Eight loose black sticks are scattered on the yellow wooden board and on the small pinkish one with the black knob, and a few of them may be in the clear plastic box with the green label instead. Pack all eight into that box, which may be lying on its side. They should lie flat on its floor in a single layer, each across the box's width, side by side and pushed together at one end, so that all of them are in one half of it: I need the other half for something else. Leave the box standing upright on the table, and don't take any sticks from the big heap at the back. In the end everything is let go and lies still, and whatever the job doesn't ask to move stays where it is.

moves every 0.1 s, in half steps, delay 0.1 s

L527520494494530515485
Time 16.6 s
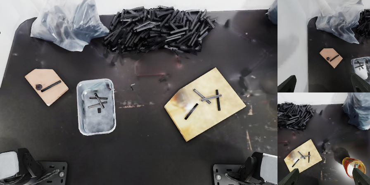C568 R589601325499588548600500501092 L412602330499588548600502498092

L552542486487560532485
L570552481484586543479
L569546477489596548486
L565542478493600546479
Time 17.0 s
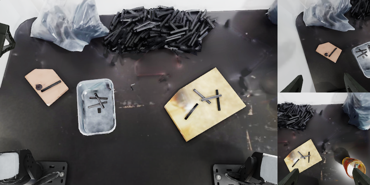C568 R589601325499588548600500501092 L422611328502593538594512467067

L566542480492602544485
L566544482492604542479
L568546482492606540485
L568552484489608536484
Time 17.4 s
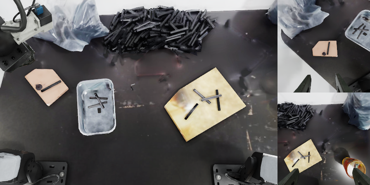C568 R589601325499588548600500501092 L435620324501596530558523422039

L571554485487608532491
L575560485486610528500
L577560484486612524500
L578562482485612521500
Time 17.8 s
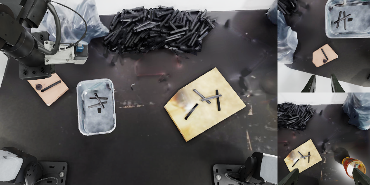C568 R589601325499588548600500501092 L447630320500598521503521402027

L582562481484612517500
L584568479482614513500
L587572477479614509500
L574580479478604503500
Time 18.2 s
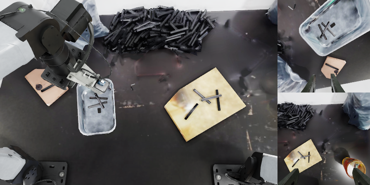C568 R589601325499588548600500501092 L460641317499599511447509416027

L559586479480592499500
L536570482485562496500
L522554485489538496500
L515528490495520495500
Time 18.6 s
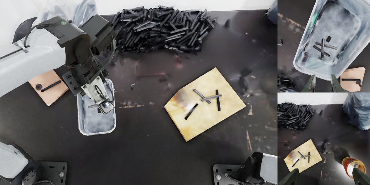C568 R589601325499588548600500501092 L467654315499600502418500443027

L511512492495510497500
L511504492495506497500
L511502494497504496500
L513502494497504494500
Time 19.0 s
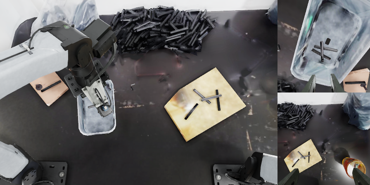C568 R589601325499588548600500501092 L468656315499600501415500447027

L511502494497504494500
L511502494497502496500
L511502494
L511502494
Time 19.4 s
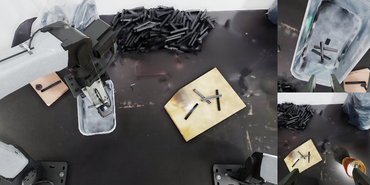C568 R589601325499588548600500501092 L468656314499600501415500448027

L511502494
L511502494
L512502496
L510502497
L510502497
L508502497
L508502497
L508502497
L508502497
L508502497
L508502497
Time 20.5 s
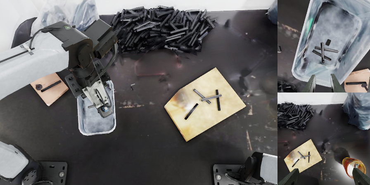C568 R589601325499588548600500501092 L468656314500600501414500448027

L506502497
hold
hold
hold
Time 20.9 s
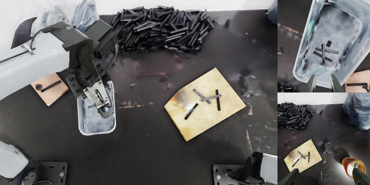C568 R589601325499588548600500501092 L469657314501600500414501449027

L502538498498500500495
L503574493498498502495
L496584488495498505500
L494570489495498505500
L495540497
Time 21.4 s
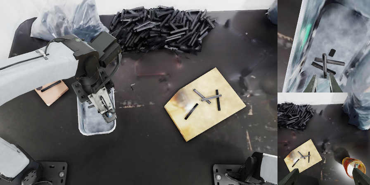C568 R589601325499588548600500501092 L470668313501600500414500449022

L496524499
L498510498
L498504500
hold
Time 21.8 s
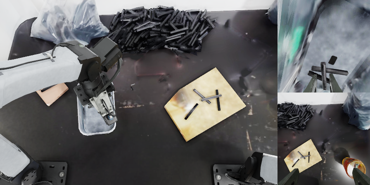C568 R589601325499588548600500501092 L470672313500600499414500449022

hold
L498500500500498500478
L498500500500498500478
hold
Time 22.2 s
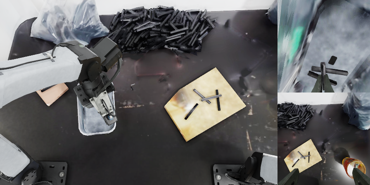C568 R589601325499588548600500501092 L470672313500600499414500449006

hold
L498500500500498500496
R474528490493468483483 L503456506500484500495
R448556478485436466483 L508410511500472500496
R431572470481408454475 L517400518506438497496
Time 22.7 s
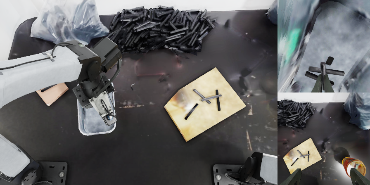C568 R587604325499590544600498508080 L468670311497600496416495446006

R430566468486396449483 L523410521515406494495
R434564468488392449475 L511436494513384494495
R436564467489388451483 L507450479512372496495
R437566469487386455475 L503466469510366497495
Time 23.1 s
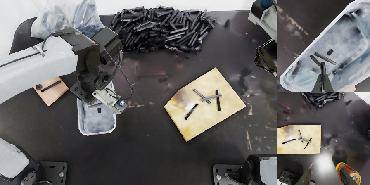C568 R574618319497595531579483559047 L470660311498600497446497416006

R437566471487384457483 L496484458506362499495
R435568471486382464491 L493492469502400500495
R433572472485382466500 L496488484504436499495
R431578472483380470500 L498484498504468497495
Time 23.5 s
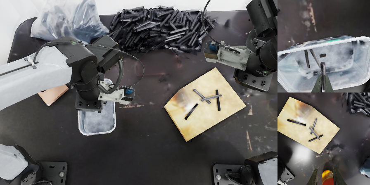C568 R563628314499597523535479591027 L470659306498600498496498400006

R429584470480380473500 L498484500504484497495
R428588468479378479500 L498484500504492497495
R426590467479378483500 L500484500506496497495
R439596469478388489500 L500484502506498497495
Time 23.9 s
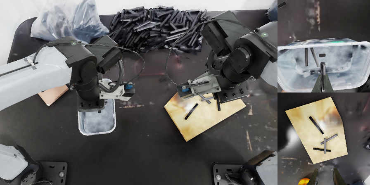C568 R551642309501599512473489596027 L470659306498600498510498400006

R449602471477400495500 L498484500
R470584478482432499500 L498486500
R483562480488458500500 L498486500
R488532486492476501500 L498486500
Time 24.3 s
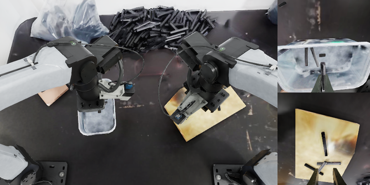C568 R544658306503600502430500571027 L470659306498600498511499401006

R490516487494486503500 L498484500
R490510489496490503500 L498484500
R491508491496492503500 L500488500
R491506491496494503500 L500490502
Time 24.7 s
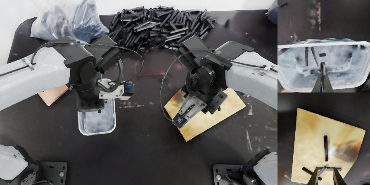C568 R544661306503600501426501567027 L470658306498600499511499401006

R491504491496494503500 L498490500
R491506491496494503500 L498490500
R491506491496494503500 L498490502
R491506491496496503500 L498490502
R491504491496496503500 L498490500
R491506491496496503500 L498490500
R491504491496496503500 L498490502
R491504491496496503500 L498490502
R491504491496496503500 L498490502
R491504491496496503500 L497524505502500498495
R491504491496496503500 L495556507500502498495
R493504493 L494566503
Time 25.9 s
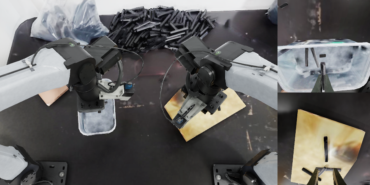C568 R543661305502600501425501566027 L470660306500600500511500401006

R495504495 L493564497494502503496
R500504498 L494546499
L492530499
L494516503
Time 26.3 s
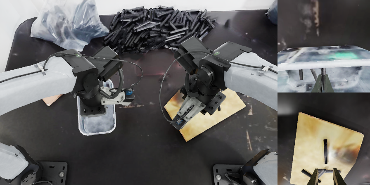C568 R543661305501600500425501566026 L470669305499600499511499401006

L497512505
L497510505
L497510505
L497510505
L497510505
L494510503
L494508503
L496508503
L497508505
L497508505
L497508505
L497508505
L497508505498502500514
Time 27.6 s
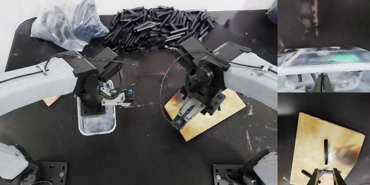C568 R543661304502600500424501565026 L470670305499600499511499401006

L497506505498502500508
L496504503500502500505
hold
hold
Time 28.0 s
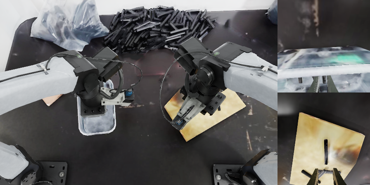C568 R543661304502600500424501565026 L469671306499600499510499401014

hold
hold
L502500484497500505494
L503500465493500509494
